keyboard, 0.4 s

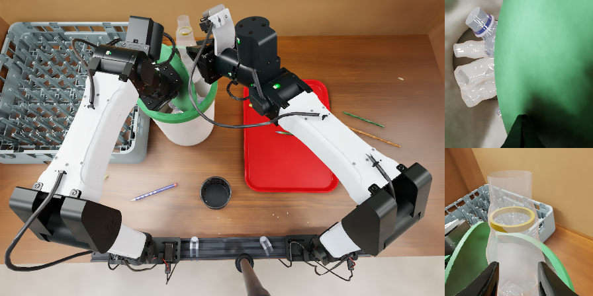R -61 453 383, -74 30 61, 67 24 70, 30. L -132 556 330, 15 92 35, 76 -33 55, 0. Camera 785, 0 95 31, 100 0 0

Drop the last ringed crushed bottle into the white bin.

R> d3 r11 s1 j1 z19
